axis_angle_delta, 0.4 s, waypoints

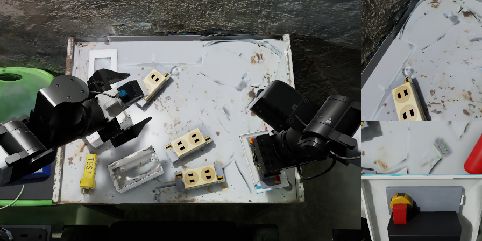R 168 -148 756, 0 23 -97, 26 -94 -22, 39. L 276 109 799, 54 -63 -56, -84 -45 -30, 92. Camera -1 -8 1504, 31 4 -95, 1 -100 -3

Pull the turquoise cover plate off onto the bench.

right position: -1.8 -0.5 9.5; rotation: 0.99 0.05 -0.09 38.8; gripper: 2.8
left position: -2.6 -5.9 6.6; rotation: -0.24 -0.76 -0.61 42.7; gripper: 9.2
